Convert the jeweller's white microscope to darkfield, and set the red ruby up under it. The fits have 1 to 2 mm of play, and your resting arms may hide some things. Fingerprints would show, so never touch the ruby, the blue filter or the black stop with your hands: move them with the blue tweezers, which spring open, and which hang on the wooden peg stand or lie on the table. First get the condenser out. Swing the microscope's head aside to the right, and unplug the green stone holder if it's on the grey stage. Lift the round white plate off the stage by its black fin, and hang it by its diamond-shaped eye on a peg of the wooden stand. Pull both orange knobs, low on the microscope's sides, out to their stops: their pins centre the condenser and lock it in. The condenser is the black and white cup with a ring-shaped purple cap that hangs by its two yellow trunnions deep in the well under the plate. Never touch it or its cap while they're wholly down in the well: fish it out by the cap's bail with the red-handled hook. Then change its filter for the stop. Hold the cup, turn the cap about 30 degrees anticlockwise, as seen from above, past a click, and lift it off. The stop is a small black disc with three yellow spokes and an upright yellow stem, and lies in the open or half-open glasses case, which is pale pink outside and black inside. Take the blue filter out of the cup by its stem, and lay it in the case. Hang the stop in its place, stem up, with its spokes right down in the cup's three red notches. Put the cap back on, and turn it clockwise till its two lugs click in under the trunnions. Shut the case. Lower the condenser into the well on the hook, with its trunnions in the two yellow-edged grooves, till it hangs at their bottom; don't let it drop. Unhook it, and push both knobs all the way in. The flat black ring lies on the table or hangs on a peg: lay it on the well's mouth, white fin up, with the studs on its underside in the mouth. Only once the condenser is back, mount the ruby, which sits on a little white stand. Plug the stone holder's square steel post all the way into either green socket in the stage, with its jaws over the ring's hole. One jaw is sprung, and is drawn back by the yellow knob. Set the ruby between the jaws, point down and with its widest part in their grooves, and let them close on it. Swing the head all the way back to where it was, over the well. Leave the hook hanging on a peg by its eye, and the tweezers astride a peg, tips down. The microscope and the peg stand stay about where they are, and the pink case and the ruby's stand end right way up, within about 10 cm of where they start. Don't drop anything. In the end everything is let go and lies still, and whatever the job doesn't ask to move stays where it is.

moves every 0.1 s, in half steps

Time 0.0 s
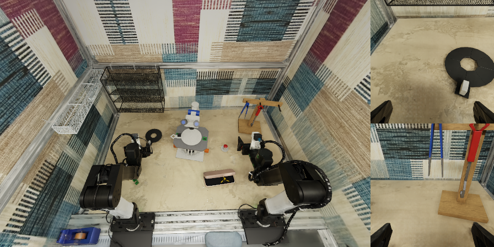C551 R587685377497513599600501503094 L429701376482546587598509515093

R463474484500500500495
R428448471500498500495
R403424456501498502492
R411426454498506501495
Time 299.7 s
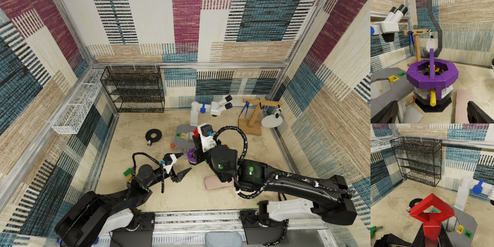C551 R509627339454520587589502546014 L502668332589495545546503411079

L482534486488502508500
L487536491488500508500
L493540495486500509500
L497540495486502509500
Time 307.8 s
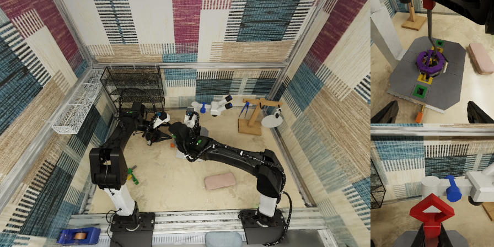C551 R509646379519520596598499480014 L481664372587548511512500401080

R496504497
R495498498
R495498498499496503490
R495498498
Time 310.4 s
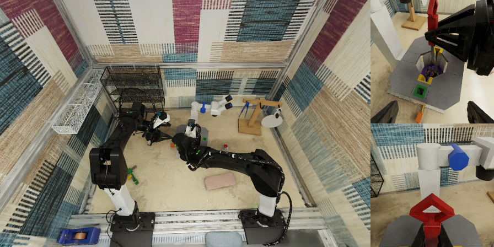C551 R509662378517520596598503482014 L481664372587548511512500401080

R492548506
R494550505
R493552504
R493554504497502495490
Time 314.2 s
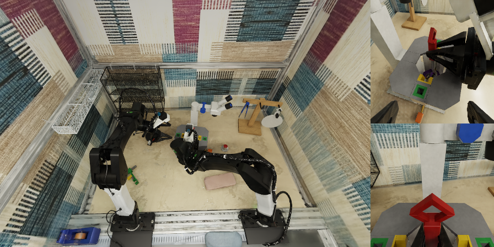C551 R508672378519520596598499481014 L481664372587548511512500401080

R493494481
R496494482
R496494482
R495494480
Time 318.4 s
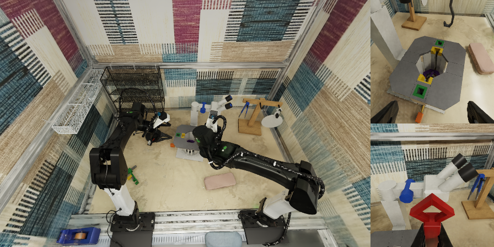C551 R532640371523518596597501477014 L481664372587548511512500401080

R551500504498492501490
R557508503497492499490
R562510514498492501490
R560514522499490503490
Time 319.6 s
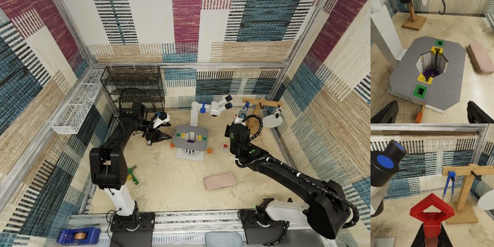C551 R566650378525522594597499474014 L481664372587548511512500401080

R534516537505488502490
R529512537506484504490
R533512540509484505490
R549522545506486504490
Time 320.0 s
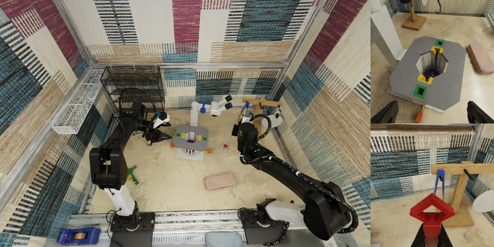C551 R577654383526522594596499474014 L481664372587548511512500401080

R534516537508486503490
R526516539507484501490
R530524543507482501490
R545532551504484500490
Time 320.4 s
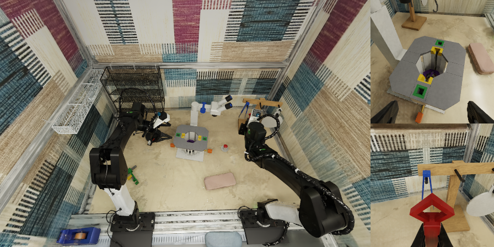C551 R586657387526522594596500473014 L481664372587548511512500401080

R534524541504486500490
R527520542506484499490
R532520542509482500490
R542524546509484500490
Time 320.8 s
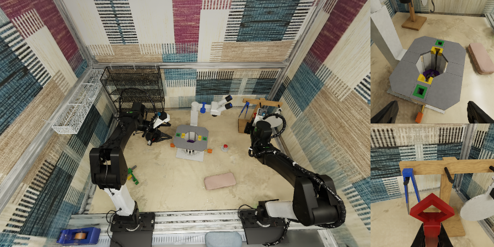C551 R596662392526523594596500474014 L481664372587548511512500401080

R545526542506486499490
R528518540508484498490
R520508537511484499490
R509498531511484499490
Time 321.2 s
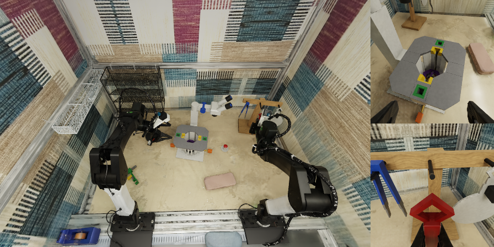C551 R604668395526524594596500474014 L481664372587548511512500401080

R505492533511486499490
R501486535511486499490
R503486538513488498490
R501480535513490498490
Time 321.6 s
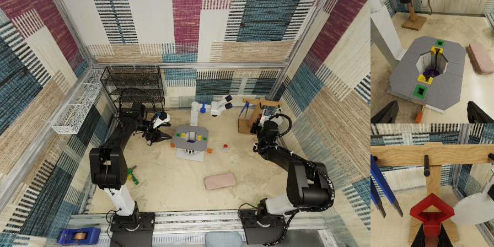C551 R606670397524526594597501475014 L481664372587548511512500401080

R500474536514490497490
R498472537514490497490
R499472538514490497490
R499476538512492497490
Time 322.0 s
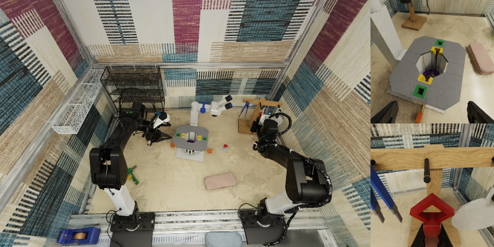C551 R606670400523525594597501476014 L481664372587548511512500401080

R498476532512492497490
R498476528512492497490
R495478522510492497490
R497480521510492497490
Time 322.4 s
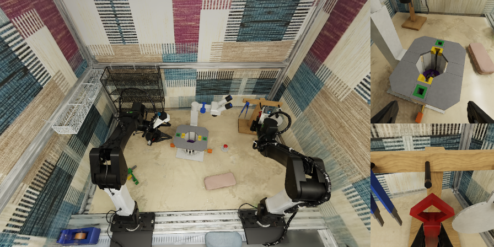C551 R606669401523524594597500476014 L481664372587548511512500401080

R497480521510492497490
R494482521510492497490
R497482517508492498490
R496484511508494498490
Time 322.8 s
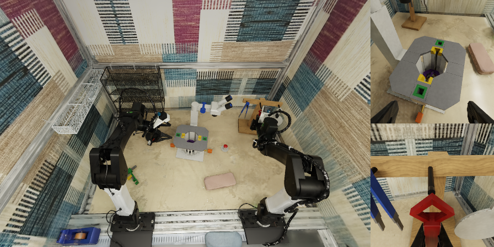C551 R606668403521522595598500478014 L481664372587548511512500401080

R498488505506496499490
R499494503
hold
hold
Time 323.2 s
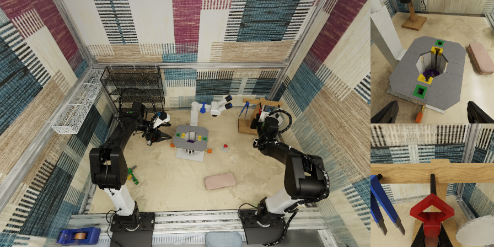C551 R606666404519519596598500480014 L481664372587548511512500401080

R502504499
R502504499
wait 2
R501502502
R500500504
R500502504
R500502504
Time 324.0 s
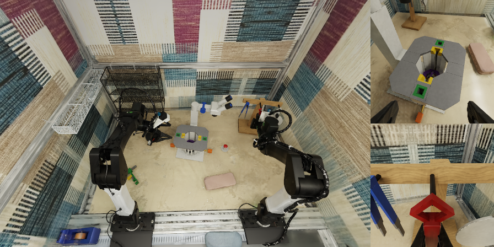C551 R606667404520519596598500480014 L481664372587548511512500401080

R500504504
R502502504
hold
hold
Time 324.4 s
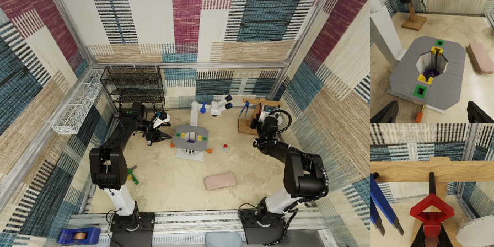C551 R606667405520520596598500480014 L481664372587548511512500401080

hold
hold
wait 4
R500500504
R501498511
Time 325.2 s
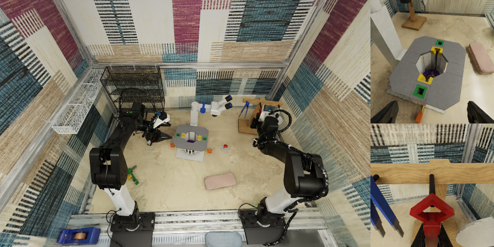C551 R606667405520519596598500480014 L481664372587548511512500401080

R503502514
R503506514
R504510513498498501490
R503506514
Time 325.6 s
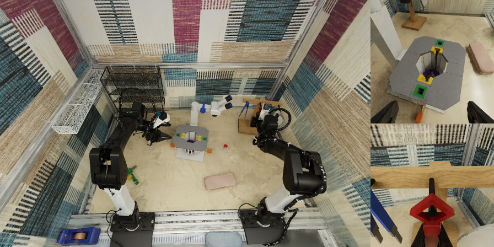C551 R607667408520519596598501480014 L481664372587548511512500401080

R503506514
R499506516
R499506516
R502506517
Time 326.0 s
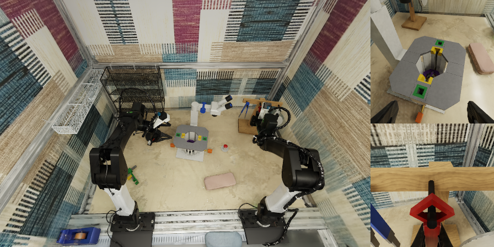C551 R607668410519520596598501480014 L481664372587548511512500401080

R500504513
R502502513
R500502513
R501506511
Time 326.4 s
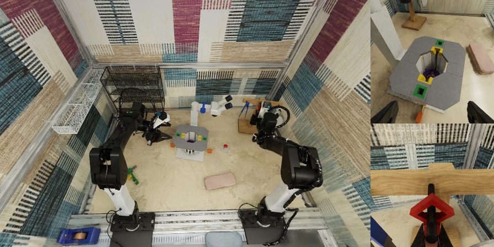C551 R608668412519520596598501480014 L481664372587548511512500401080

R500510509
R499508503
R499502503
hold
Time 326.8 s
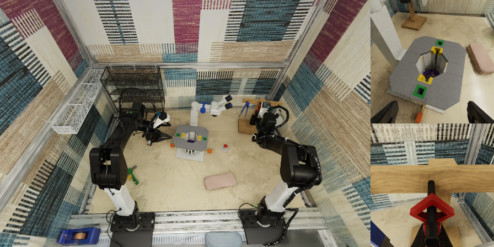C551 R608670413519521596598501480014 L481664372587548511512500401080

hold
R498498501502500499523
R498498501500500500523
R498500501500500500518
hold
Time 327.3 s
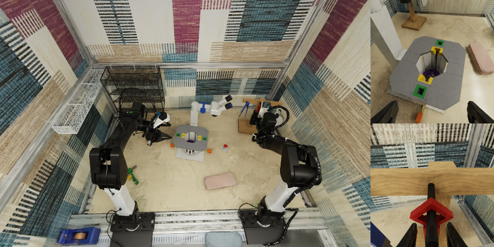C551 R608669413519520596598501480035 L481664372587548511512500401080

hold
R498504501
hold
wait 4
R497496479 L479522503500494500488
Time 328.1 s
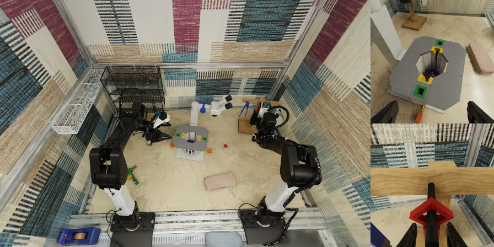C551 R608669413519520596598501480035 L481664372587548511512500401077

R491492460 L459544507500486500488
R492490455 L456546506500486500493
R485488443500498500500 L459550511504484498482
R480490441500494500500 L467548518510484497482
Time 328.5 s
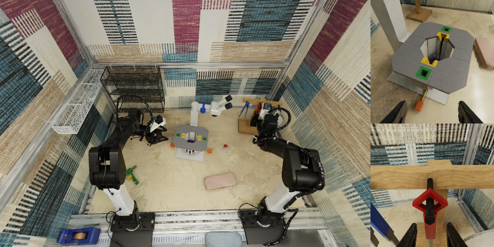C551 R607668408519520596598501480035 L475674373586548516520497402055

R476500438497492499500 L470556517510482497491
R466512439496486500496 L466556521510480497483
R454520438495480498500 L467554527513480498483
R447530437492476497500 L466556530514480497491
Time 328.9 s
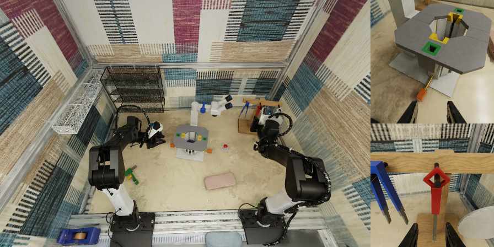C551 R603670400514522597599500485032 L470686374585547523528496404035

R437536439492470497494 L468564529513478498483
R432538442492466497494 L472572529510478497483
R425544441492464497500 L475580530508478498491
R423546442494464496494 L480582528508476498482
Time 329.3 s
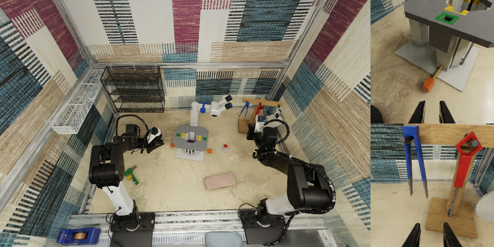C551 R594677392500527596600499500026 L467698375583545532537497407011

R421544443496464495494 L485582525510474497483
R423542446496464495500 L490580525510474497500
R442524459499474498500 L490552529513478498500
R442524459499474498494 L491520531514484502500
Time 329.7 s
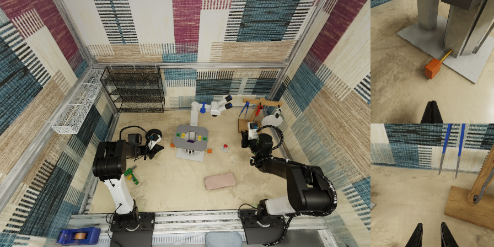C551 R584685386486532594599499516021 L466711376581543540547495412000

R441528456499472498494 L492494529514490502500
R429540446496468497500 L494492521511494504500
R447530455496474497500 L495498512506496504500
R445532456496474497494 L495500509504496503500
